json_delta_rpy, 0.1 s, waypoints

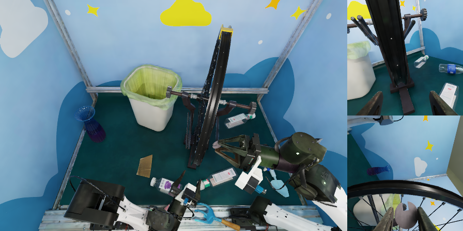R 123 -71 438, 27 96 -3, 18 -2 98, 32. L 105 -8 224, 87 -48 10, -47 -87 -16, 61. Camera -101 86 870, 61 -4 -79, -3 -100 3

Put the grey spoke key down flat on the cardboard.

{"right": {"position": {"x": -29.5, "y": 11.7, "z": 16.6}, "rotation": {"roll": 10.1, "pitch": -0.1, "yaw": 10.4}, "grip": 0.30}, "left": {"position": {"x": -34.3, "y": 1.7, "z": 50.2}, "rotation": {"roll": -8.8, "pitch": 0.5, "yaw": -9.1}}}
